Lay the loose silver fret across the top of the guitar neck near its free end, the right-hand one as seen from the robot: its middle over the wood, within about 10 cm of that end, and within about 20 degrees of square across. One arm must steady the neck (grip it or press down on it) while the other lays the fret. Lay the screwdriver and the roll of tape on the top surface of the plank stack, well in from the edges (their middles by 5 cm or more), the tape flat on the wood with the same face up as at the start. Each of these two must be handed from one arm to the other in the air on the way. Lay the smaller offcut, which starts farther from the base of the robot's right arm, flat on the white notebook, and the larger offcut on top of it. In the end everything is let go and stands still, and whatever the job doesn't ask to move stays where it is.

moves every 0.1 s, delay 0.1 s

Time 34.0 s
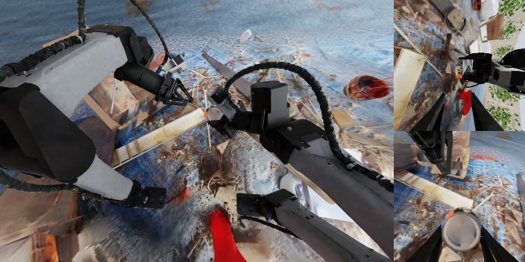C568 R507601302436561547557497582060 L488589307581554479547418469044

R492482502505496506490 L504493498500500496500
R494484503505497504490 L503493498500500497500
R496487504504498503490 L502495498
R497490504503499502490 L501496498
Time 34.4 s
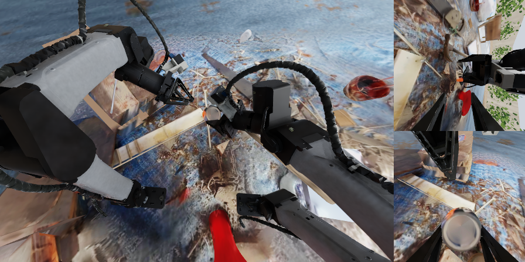C568 R506599302432557546554498584060 L489588307583552479545416469044

R499493504 L500497499
R499496503 L500497499
L500498499
L500498499
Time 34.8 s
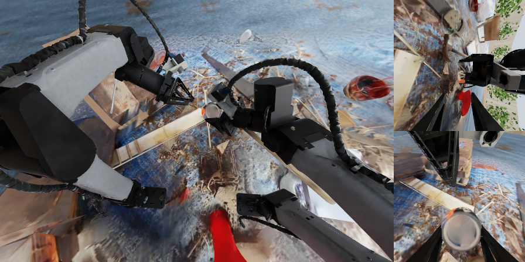C568 R505596302431555547554497584060 L489588307583552479544416469044

L500498499
R501502500 L500498499
R501502500 L500498499
R501502500
R501502500
R501502500
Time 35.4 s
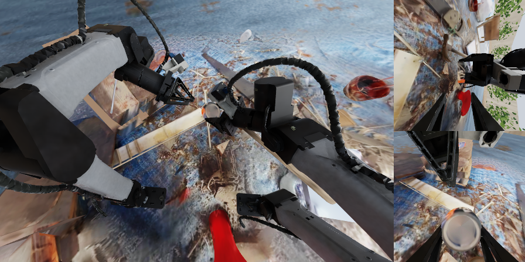C568 R505596303430555547554496584060 L489587307583552479544416469044

R501502500
R501502500
R501502500
R501502500
R501502500
R501502500 L510505498
L518509495
L523511494
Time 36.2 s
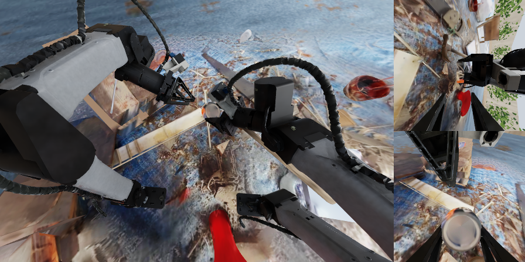C568 R505596303431555547554496584060 L491587306583552479544416469044

L516510498
L513510503
L511510504
L511511502
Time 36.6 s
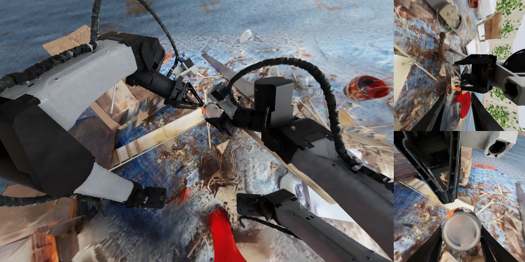C568 R505596303431555547554497584060 L496590304582552478545416469044

L511509501
L509508502
L508508502
L508508502
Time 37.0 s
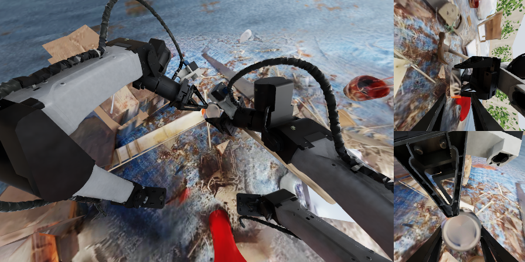C568 R505596303431555547554497584060 L500591303583552478545416469044

L508508501
L505507502
L502505502
L500505503
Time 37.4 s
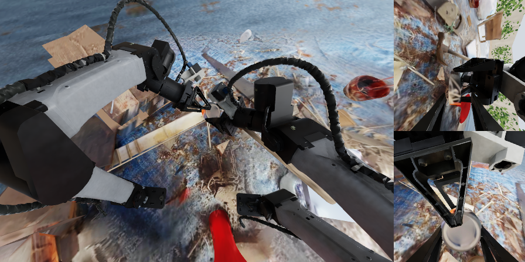C568 R505596303431555547554497584060 L502593303583552478545416470044

L500504502
L500505502
L500505501501500501460
L500504501501500501460
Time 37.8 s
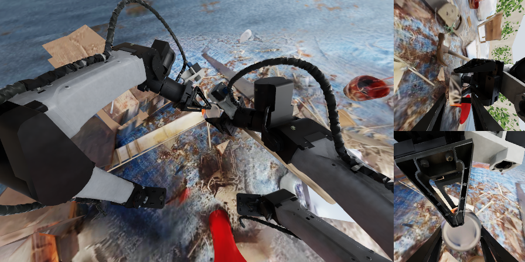C568 R505596303431555547554497584060 L502593303583552479545416469023

L500503501501500501477
L501500500500500499483
L501500499500500499483
L501500499500500500483
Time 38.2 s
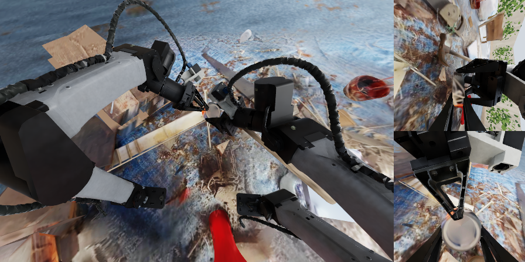C568 R505596303431555547554496584060 L502594303583552479545416469017

hold
hold
hold
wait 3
R499499499500500500522
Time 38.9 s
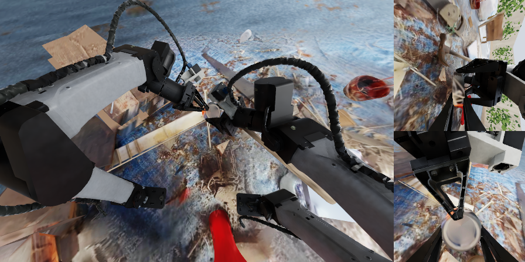C568 R505596303431555547554496584060 L502594303583553480545416469017

R500499499500500500522
R501499499500501500520
R502498499 L498500502
R511491492 L497500503
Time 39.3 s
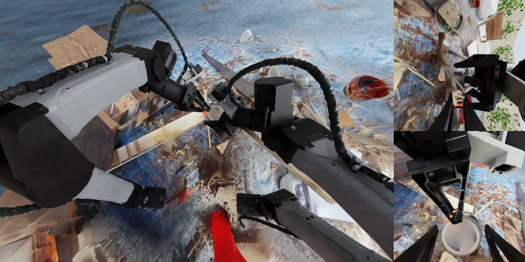C568 R506596303431556547554496584081 L503594303582553479545416469017

R521483485 L497500503
R530476479499501499460 L498500502
R531473476497500499460 L499501502
R521481478495498499460 L499500502
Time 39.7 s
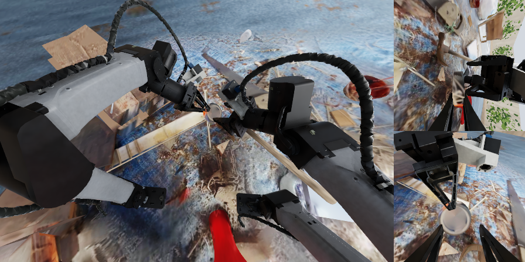C568 R513591301434555551559495581053 L503594303582553479545416469017

R508498489489501497540 L485499508500495499490
R496513500484504495540 L471498514499490498490
R494515505486505495534 L471498513499490498490
R496514508487508495460 L469497509498490498490
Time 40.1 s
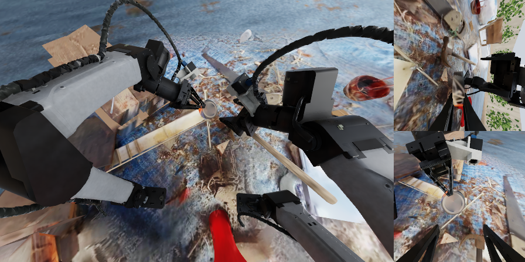C568 R516589300438561549561499579076 L497594307584552485547417472017

R499511509489509495460 L469496507498490497490
R498508512490510495460 L464496509497488497490
R499507509492508496473 L470497508498489497490
R499508508491508496480 L471496507498490497490
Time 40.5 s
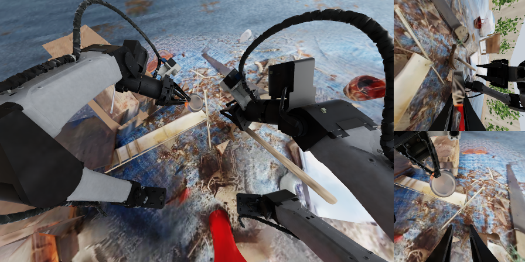C568 R515592304444569547567504574023 L486592312586552497550416479017

R499508509491508495494 L470496507498489496490
R497508511490509495500 L465495511497487496490
R498508508492507496500 L471497508498490496490
R499509507491508496500 L473497508497490496490
